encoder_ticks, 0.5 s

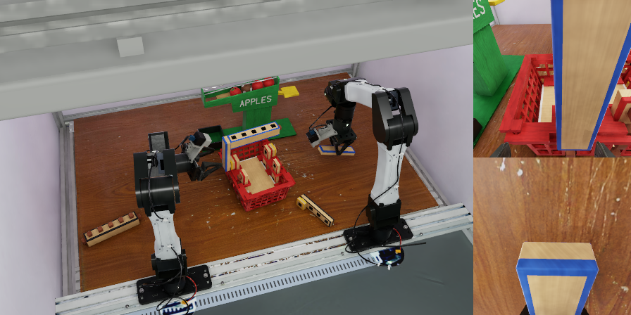R joints 2 105 76 -66 -1 -89, 311 -303 67, -8 1 -100, 100 -1 -8, 31. L joints -6 92 41 8 69 44, 312 117 136, 17 -96 -25, -99 -16 -5, 60. Camera -598 311 1164, 65 -19 -74, -27 -96 1
2070,3243,2912,1300,2033,1033,31,1984,3099,2517,2142,2833,2551,60

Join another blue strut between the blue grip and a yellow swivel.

2057,3256,2975,1234,1804,956,0,2093,3178,2732,1780,2787,2761,72
